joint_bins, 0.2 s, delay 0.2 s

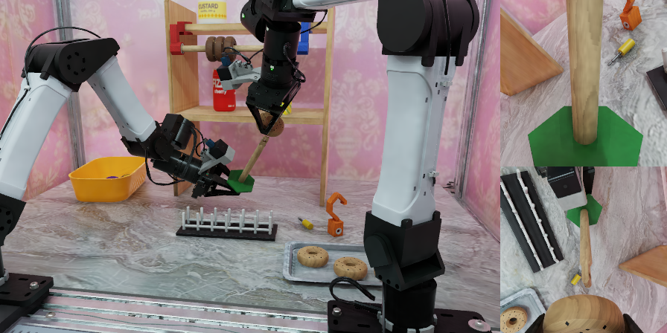R joints 40 88 88 -62 10 -37, 300 -95 240, 46 15 -87, 86 -30 40, 55. L joints -22 124 69 18 50 65, 412 -5 65, 18 -90 -40, -86 6 -51, 20. Camera -508 -185 358, 96 15 -25, 16 -99 0

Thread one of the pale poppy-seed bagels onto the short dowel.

128 130 126 131 128 128 115 128 128 128 128 128 128 21
